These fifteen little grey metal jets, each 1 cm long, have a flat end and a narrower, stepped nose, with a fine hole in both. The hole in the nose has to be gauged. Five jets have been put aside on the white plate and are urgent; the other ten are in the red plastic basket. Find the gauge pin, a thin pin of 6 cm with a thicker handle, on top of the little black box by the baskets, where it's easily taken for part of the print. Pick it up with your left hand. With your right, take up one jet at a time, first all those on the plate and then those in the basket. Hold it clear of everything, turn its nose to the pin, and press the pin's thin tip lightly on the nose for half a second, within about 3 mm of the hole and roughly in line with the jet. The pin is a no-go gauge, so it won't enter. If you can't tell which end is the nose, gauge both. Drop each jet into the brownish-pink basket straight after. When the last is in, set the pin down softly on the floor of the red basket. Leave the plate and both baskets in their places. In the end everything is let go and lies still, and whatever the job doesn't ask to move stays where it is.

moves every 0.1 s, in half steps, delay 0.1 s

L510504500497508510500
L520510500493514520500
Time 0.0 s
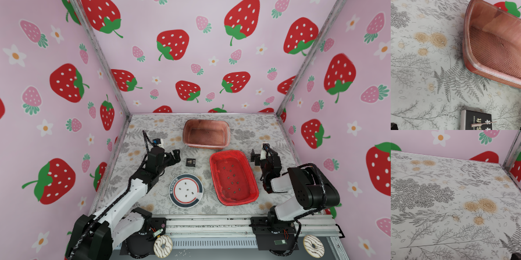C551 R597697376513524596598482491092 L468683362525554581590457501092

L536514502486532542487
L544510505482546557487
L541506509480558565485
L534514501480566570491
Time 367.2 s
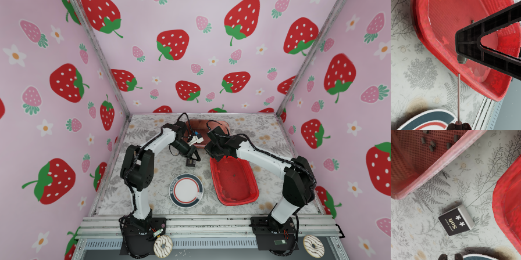C551 R517686364465585540565552445005 L507688352571564472546427449004

L506500502
L504498501
L504498501
L503498500
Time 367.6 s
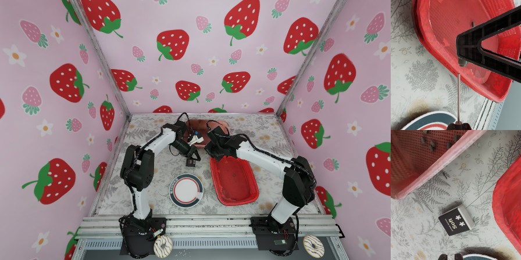C551 R517686364465585540565552445005 L507688353572564472545427449004

L503498500
L503498500
L504498498
hold
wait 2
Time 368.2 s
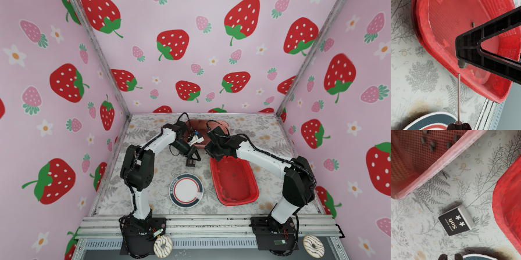C551 R517686364465585540565552445005 L507688353572564472545427448004

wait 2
L503496500
L504494498500500497497
L506494502501500496497
L506494505502500497497
L508494506505502496497
L508496509506502495497
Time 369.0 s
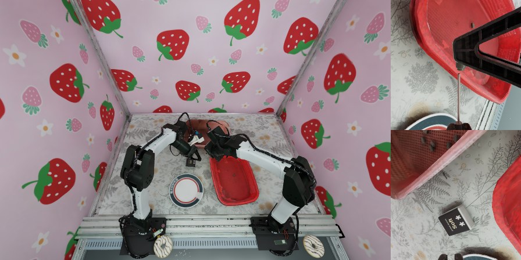C551 R517686364465585540565552445005 L508688353572564473544428447004

L507496508505502496497
L505496506
L504496505
L504496505
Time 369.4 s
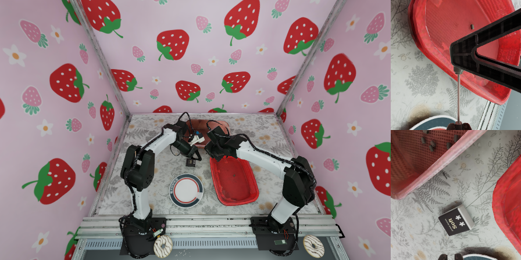C551 R517686364465585540565552445005 L508688353572564473543428446004

L504496505
L504496505
L504496505
L504496505
L502496504
L502496504
L502496504
L502496504
L500496503
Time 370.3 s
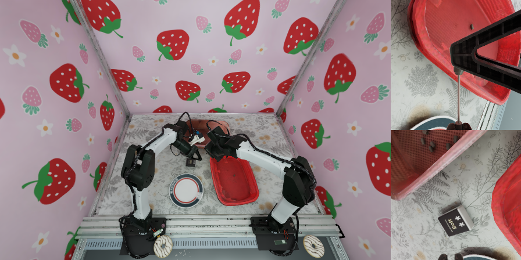C551 R517686365465585540565552445005 L508688353572564472543428446004

L502496501
L502496501
L502496501
L502496501
L502496501
L502496501
L500496503
L500496503
L500496503
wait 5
R505500506 L493498500497498500497
R509500512 L485500496493496502497
R524500528 L482500494492496504497
R537500543498502499500 L483500489489496504497
R556500578497512498500 L480502490489494504497
R569498605494522495500 L481504488490496507497
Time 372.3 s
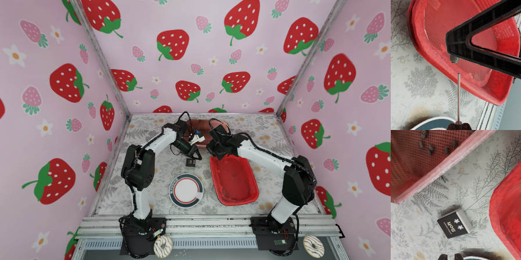C551 R520687367465586538565551444005 L508687354573563473542427446004

R559490628495530494500 L484508485490496507497
R551488632495534494500 L486508482490498507497
R534490614495528494500 L486508482490498507497
R530494596493528492500 L487508480490498507497
